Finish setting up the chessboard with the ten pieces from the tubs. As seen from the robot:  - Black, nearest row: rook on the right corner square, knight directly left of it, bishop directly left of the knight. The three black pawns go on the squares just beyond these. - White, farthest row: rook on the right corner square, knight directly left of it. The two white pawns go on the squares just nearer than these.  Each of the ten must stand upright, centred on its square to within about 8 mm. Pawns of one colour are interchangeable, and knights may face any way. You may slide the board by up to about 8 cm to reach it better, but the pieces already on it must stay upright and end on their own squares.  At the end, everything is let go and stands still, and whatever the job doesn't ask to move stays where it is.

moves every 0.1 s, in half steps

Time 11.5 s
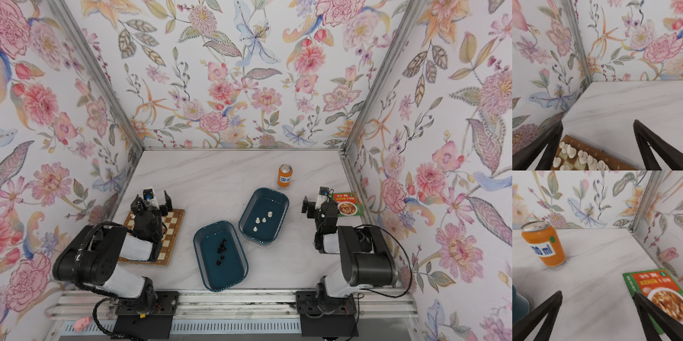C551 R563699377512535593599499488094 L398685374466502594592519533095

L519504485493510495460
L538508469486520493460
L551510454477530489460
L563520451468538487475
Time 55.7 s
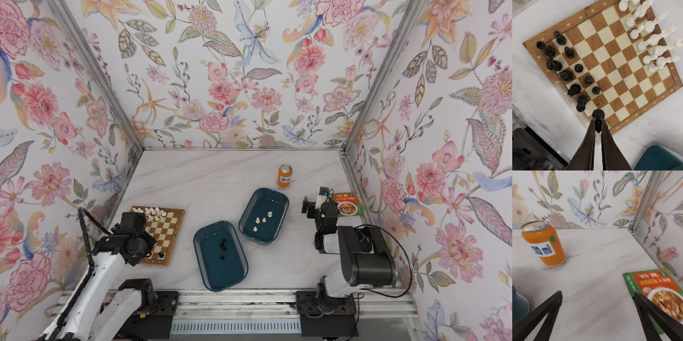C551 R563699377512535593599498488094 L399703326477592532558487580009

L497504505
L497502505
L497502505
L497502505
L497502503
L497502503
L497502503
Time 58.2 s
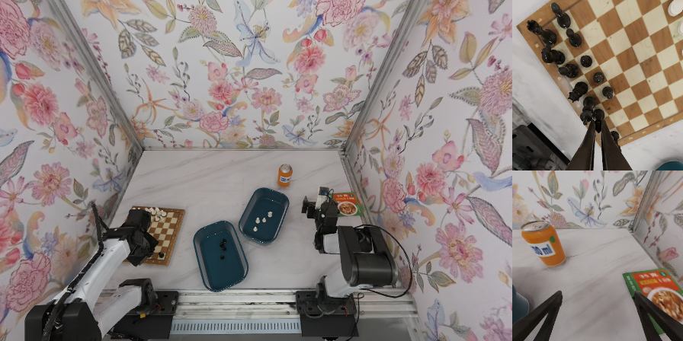C551 R563699377512535593599498488094 L398711324477596516556499583009

L499502494
L499502494
L501502494
L501502494
L501502494
L501502494
L501502494
L501502494
L501502494
L501502494
L499502496
hold
L500500498500500498514
L500500498500500500510
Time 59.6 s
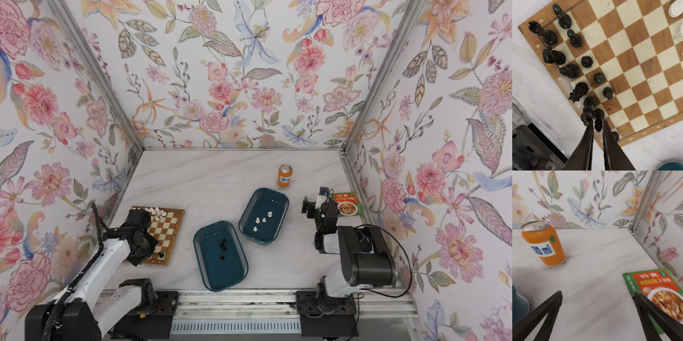C551 R563699377512535593599498488094 L398711324477596516555500583013

L501486504512502499505
L500470510523502501500
L500458516531502501500
L499452521533500503500
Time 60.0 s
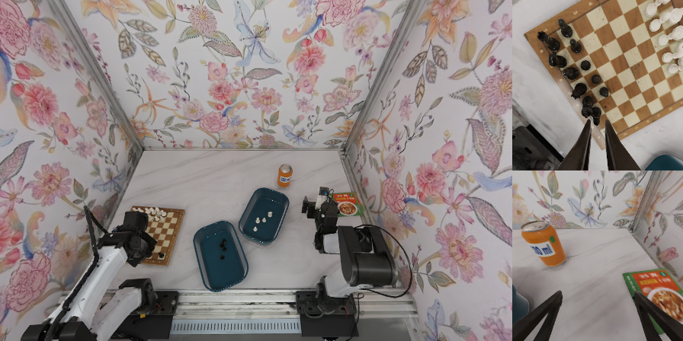C551 R563699377512535593599498488094 L398707325476594524555493583019

L504454518529502502500
L510454516525502501500
L538456516514512499507
L565456516507522496507
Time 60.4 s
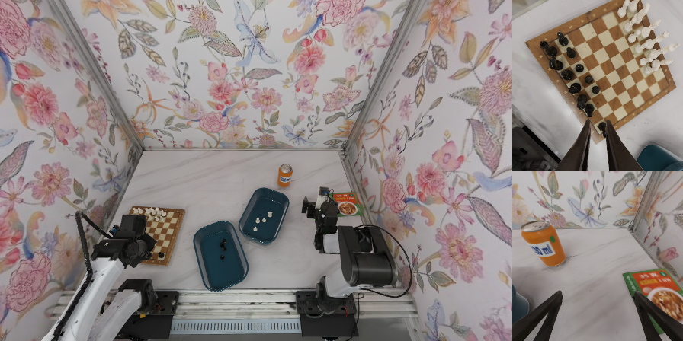C551 R563699377512535593599498488094 L400702326476590536557483581022

L559462517505520495505
L560470513501514496500
L566476512499514496500
L585474514499520494500
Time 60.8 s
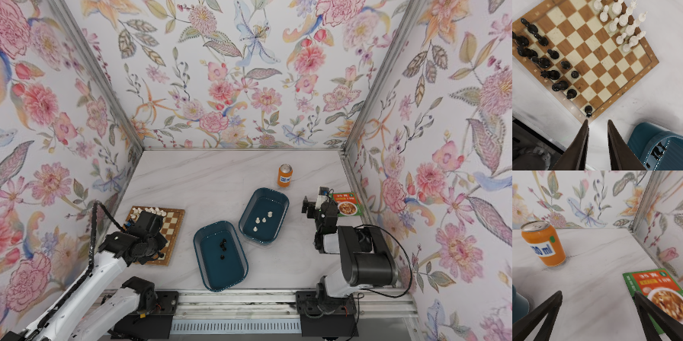C551 R563699377512535593599498488094 L414698327484592537570484570026

L587474515501518494500
L585474516501514494500
L587474515501512494500
L590474517498508492500
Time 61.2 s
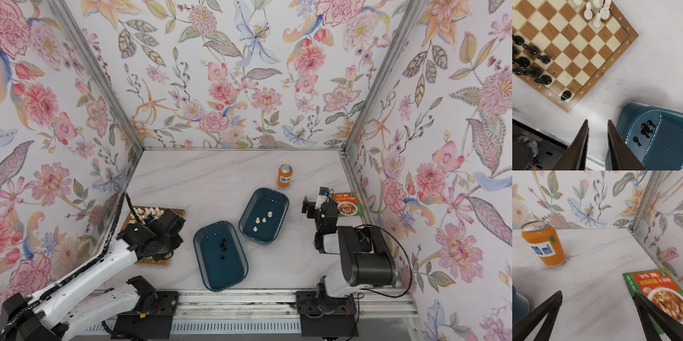C551 R563699377512535593599498488094 L428697327490593535578485561026

L592474516498506492500
L592476516500504492500
L593478514500502490500
L593476514500500490500
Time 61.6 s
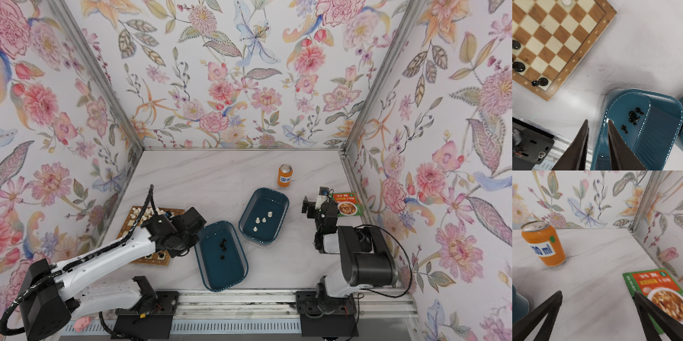C551 R563699377512535593599498488094 L442696328492594532581488557026

L596476515500498490500
L600480515500502490495
L599486513500506490495
L599490511498510492500
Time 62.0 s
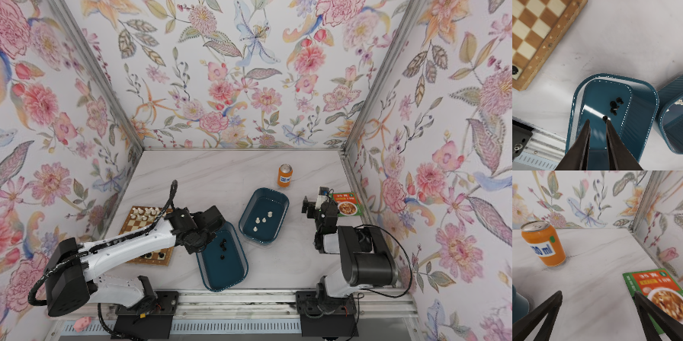C551 R563699377512535593599498488094 L457695330494595531582487555022

L598502509500514492500
L596510507500516492500
L585514505500516492500
L565506508500512492500
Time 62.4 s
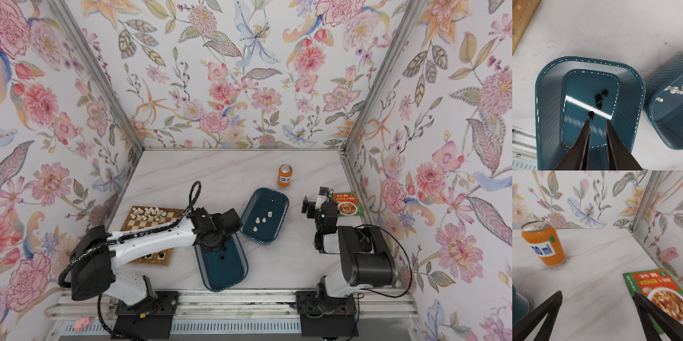C551 R563699377512535593599498488094 L469698331496595531586488549022

L548510506500508492500
L535516502498506492500
L531522499497506495500
L526524498497506497500
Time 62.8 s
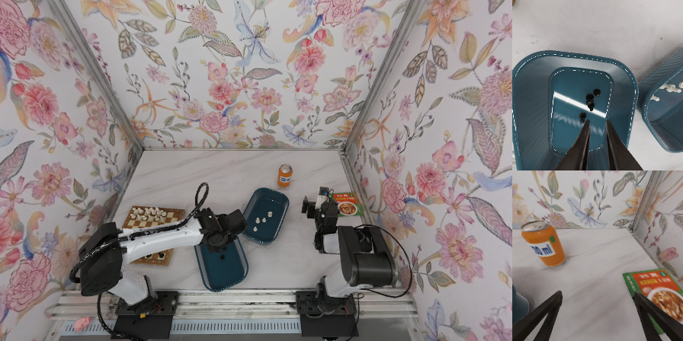C551 R563699377512535593599498488094 L472701332497595532587486548022

L521522495495506497500
L517516492495506497500
L510516492496506499500
L508518490494506501500
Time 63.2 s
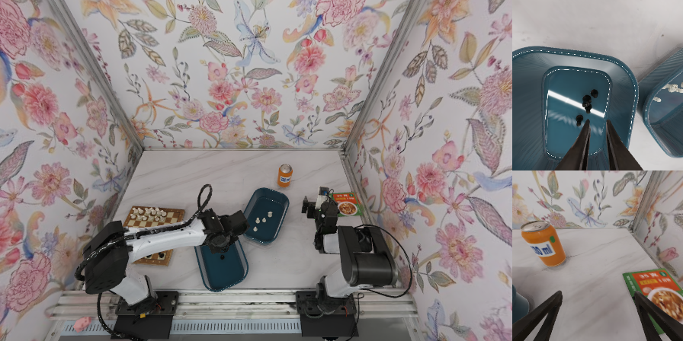C551 R563699377512535593599498488094 L474703332497595532587486548022

L506522488493506504500
L506524488491506506500
L506518490493504504500
L506510490494504501500
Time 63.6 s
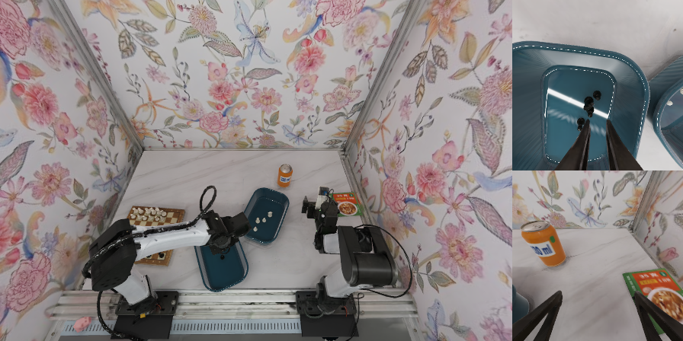C551 R563699377512535593599498488094 L473706332494595530587490548022

L508502492496504499500
L508500492495506497500
L508500492495506497500
L508500492495504497500
L508500492496504499500
L508500492496504499500
L506500492496506499500
L506500492496506499500
L506500492496504499500
L508500492496504499500
L506500492496504499500
L506500492496506499500
L506500492496506499500
L508500492496504499500
L508500492496504499500
L506500492496504499500
L506500492496506499500
L508500492496506499500
L506500492496504499500
L506500492496504499500
L506500492496504499500
L506500492496504499500
L508500492496506499500
L506500492496504499500
L506500492
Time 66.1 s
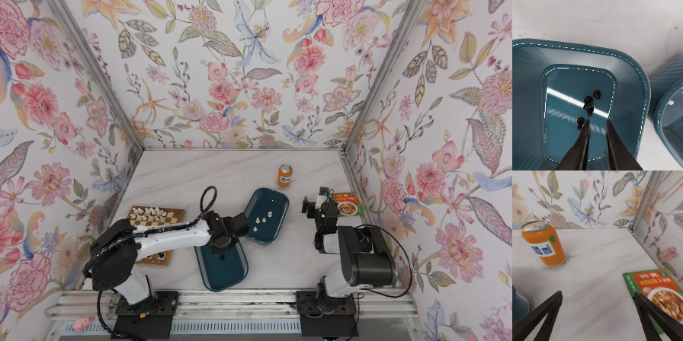C551 R563699377512535593599498488094 L474707332495595530588490547022

L505500495
L505500495
L501500494
L499500494
L499500494
L499500494
L499500494
L499500494
L499500494
L497500495
L497500497
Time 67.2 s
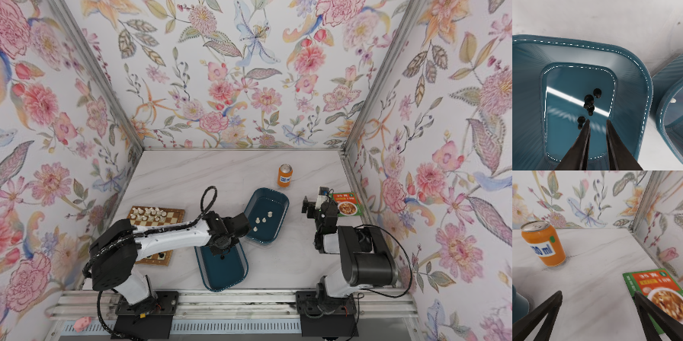C551 R563699377512535593599498488094 L474707331495596529588491547022

hold
L500496500
L500496500
L500496500
L500496500
L500496500
L500496500
L500496500
hold
L500496500
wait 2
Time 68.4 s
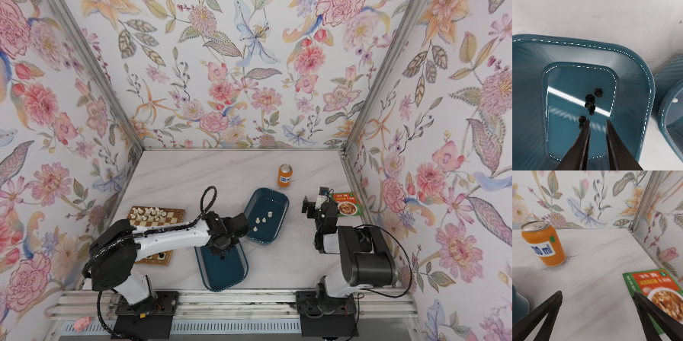C551 R563699377512535593599498488094 L473707331495596528588491546022

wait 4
L496514499497500505500
L493524497495500507500
L493532495494500510500
L490536494494500512500
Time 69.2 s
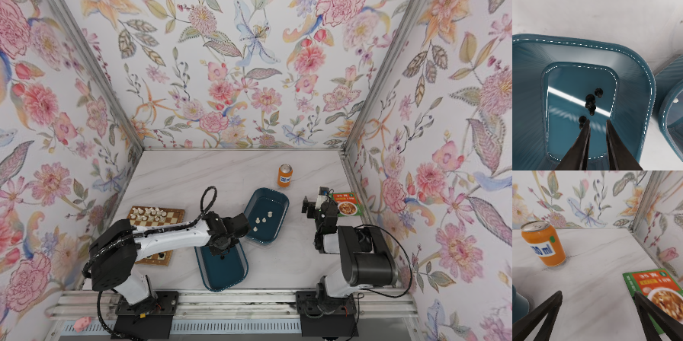C551 R563699377512535593599498488094 L473708331494596528588492546022

L490538494492500512500
L490536494494500512500
L493534495494500512500
L493534495494500512500
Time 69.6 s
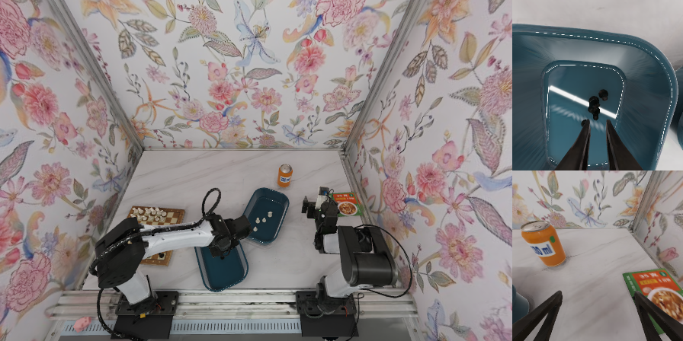C551 R563699377512535593599498488094 L472711330490596525589497546022

L491534496494500512500
L493528497496500509500
L494522499495500507500
L496518499497500505500
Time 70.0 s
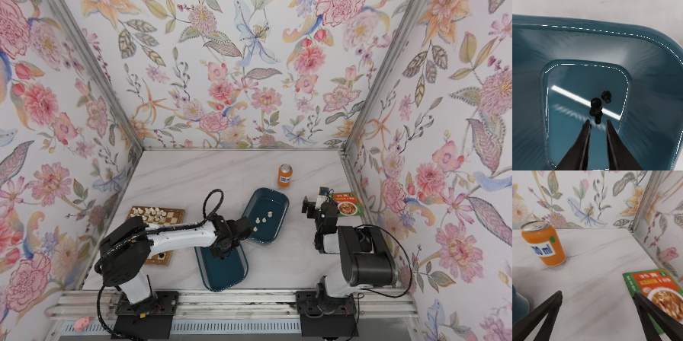C551 R563699377512535593599498488094 L472713329488596524589499546022

L496518499497500505500
L496518499
L496518499
L496518499
L496518499
L496514501
L498508500
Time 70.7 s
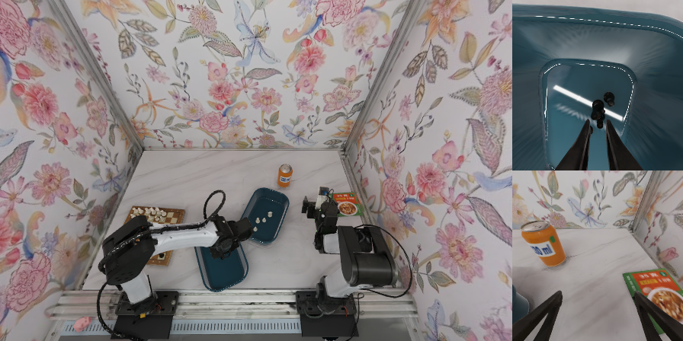C551 R563699377512535593599498488094 L471715329486596523589501546022

hold
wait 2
L500502502500500500495
L500502502500500500495
L500502502500500500494
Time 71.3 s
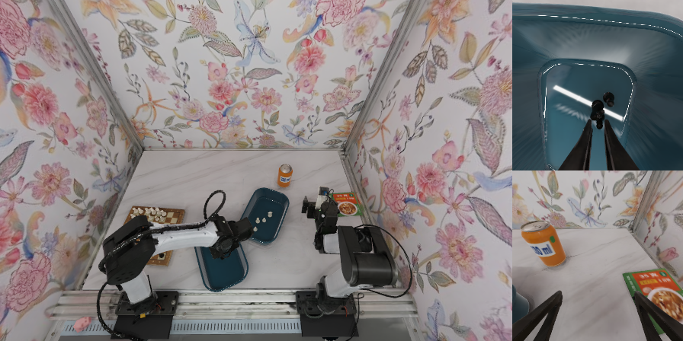C551 R563699377512535593599498488094 L471715329487596523589501546017

L500502500500500500494
L500502500500500500494
L500500500500500500495
L498500500500498500495
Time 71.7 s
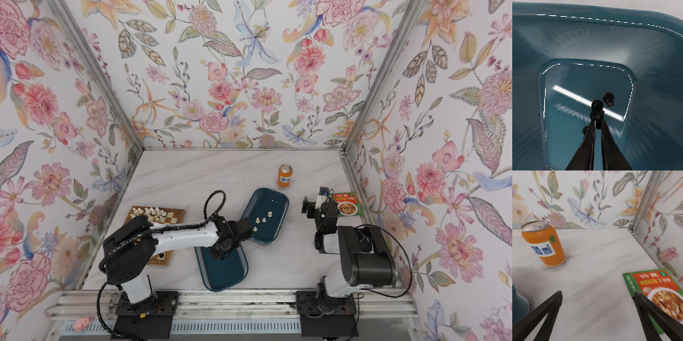C551 R563699377512535593599498488094 L471715329487596523589501546008

L498500500500498500495
L500500500500500500495
L500500500500500500495
L500500500500500500495
L502486502503500495507
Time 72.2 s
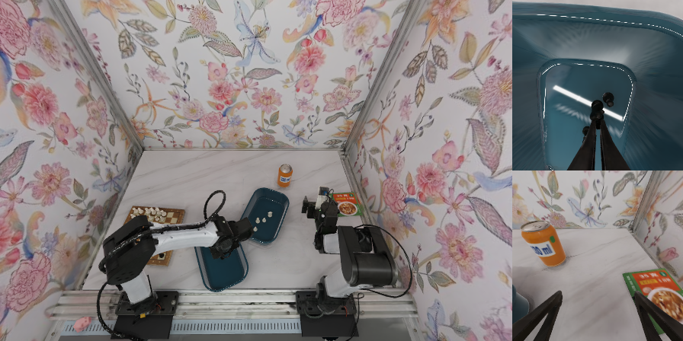C551 R563699377512535593599498488094 L471715329487596523589501546007

L507470505506500490500
L510456506509500486500
L512442508510498481500
L514434509512500479500
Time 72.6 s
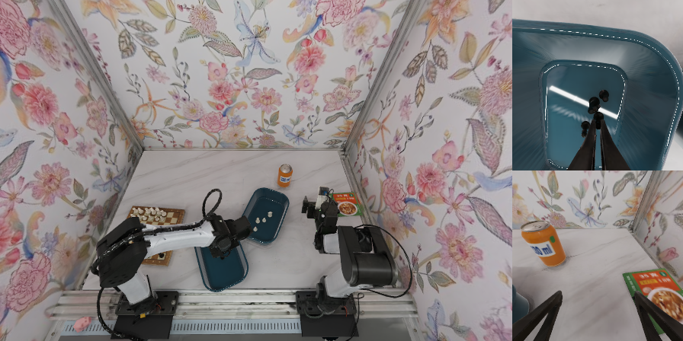C551 R563699377512535593599498488094 L473711330492596526589495546007

L512436508512500479500
L502430508509506486500
L489422507506510490500
L460416505506524499500
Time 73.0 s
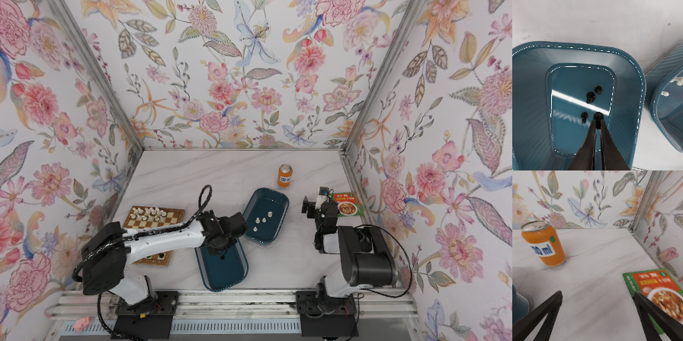C551 R563699377512535593599498488094 L473703330498596530589489543007

L438410508505534503500
L420420508505540505500
L413438503506544507500
L418462498504542509500
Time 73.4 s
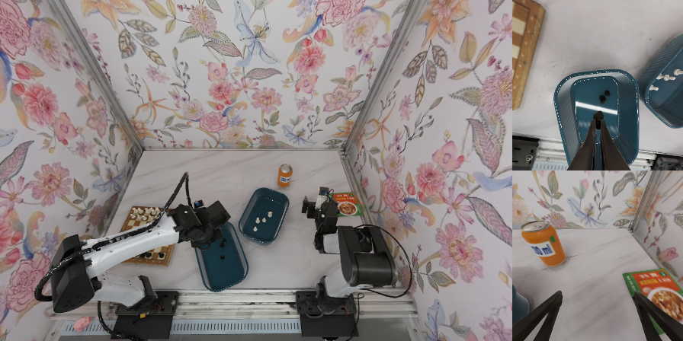C551 R563699377512535593599498488094 L461691331502594533595488527007

L417474496503540512500
L418476498505540511500
L416474500506538509500
L414474499508538506500
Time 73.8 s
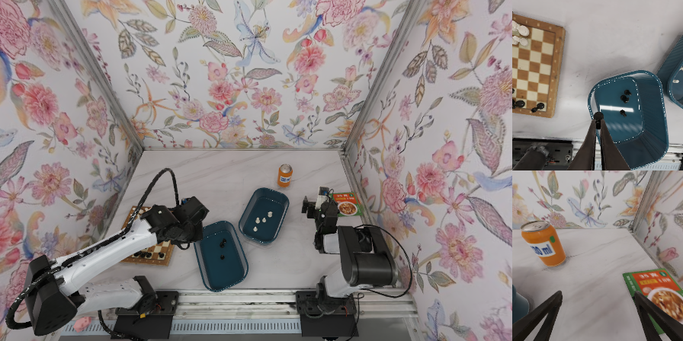C551 R563699377512535593599498488094 L446688330502594533599494512007

L414476501508536506500
L416480500508534508500
L418482500508532508500
L418482500510530508500
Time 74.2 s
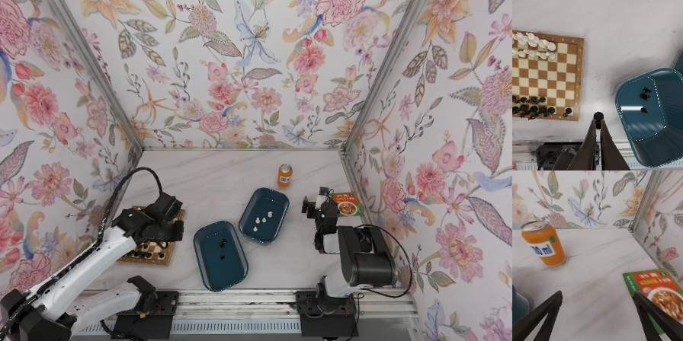C551 R563699377512535593599498488094 L431686330502593536600497501007

L418482502510530506500
L420486501510518506500
L423492503509508504500
L433496505509502502500
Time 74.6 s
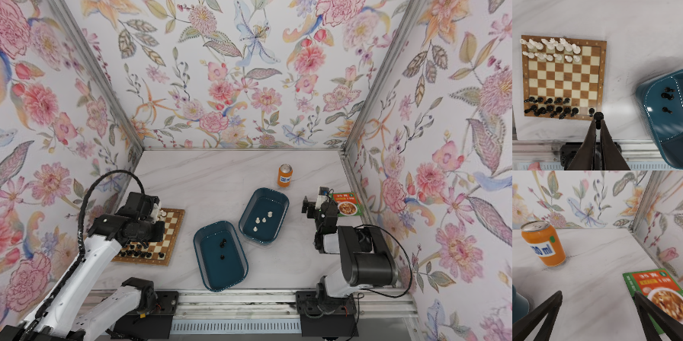C551 R563699377512535593599498488094 L417686329500593537600500500007

L432506507508488500500
L430512509508476500500
L454508512510482500500
L462518521513484501500
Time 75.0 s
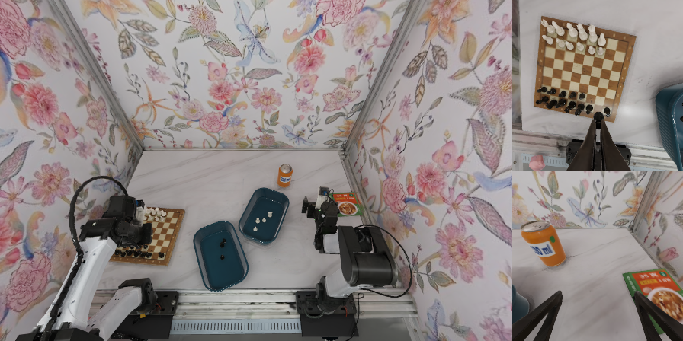C551 R563699377512535593599498488094 L405690328494594534599501513007

L466530524515484501500
L460540523515480501500
L471520527516486500500
L482512531517492502500
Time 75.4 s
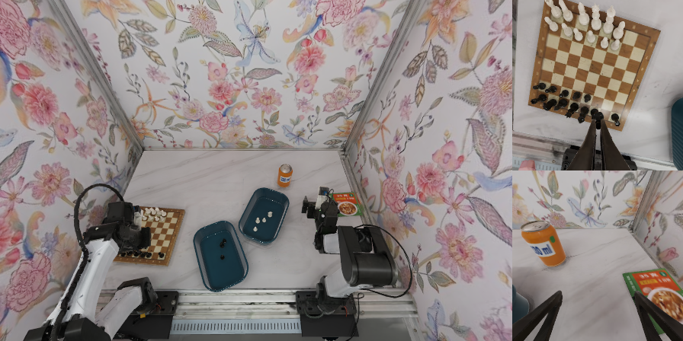C551 R563699377512535593599498488094 L401698328491594533598501521007

L489510531515496501500
L491518525513496501500
L491516525510496500500
L491510525511498502500
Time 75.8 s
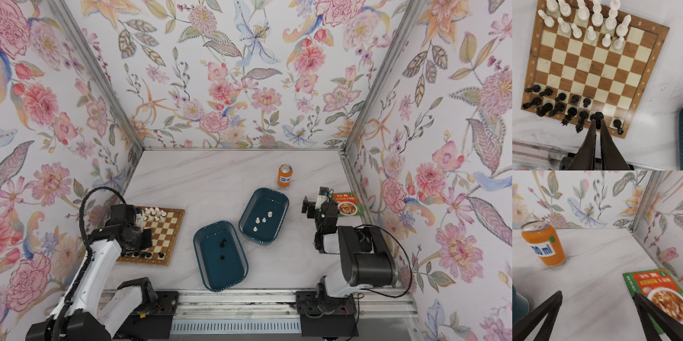C551 R563699377512535593599498488094 L401702328491594532598501522007

L492500526513498501500
L493498522510498500500
L494500520506498499500
L496504517502498500500
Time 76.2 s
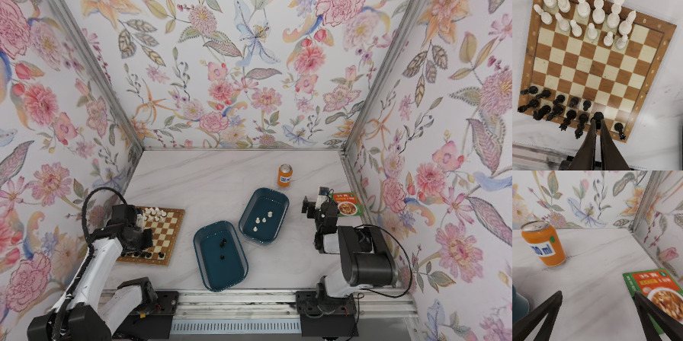C551 R563699377512535593599498488094 L400704328492595531597501523007

L497506515502498498500
L497502515
L496496517506498501500
L496492519510498500500
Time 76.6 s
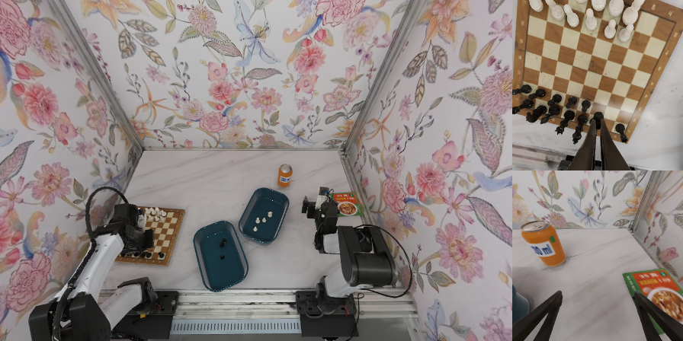C551 R563699377512535593599498488094 L400707328493596526597501523007

L496490519510498500500
L496490517510498500500
L496490517510498500500
L496490517510498500500
L496490517510498500500
L496490517510498500500
L496490517510498500500
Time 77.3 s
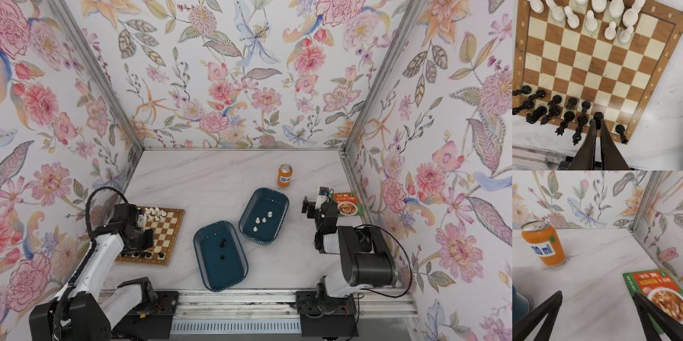C551 R563699377512535593599498488094 L400707328493596527597501523007

L497490515508500500500
L499490513506500501500
L500492508
L499492506
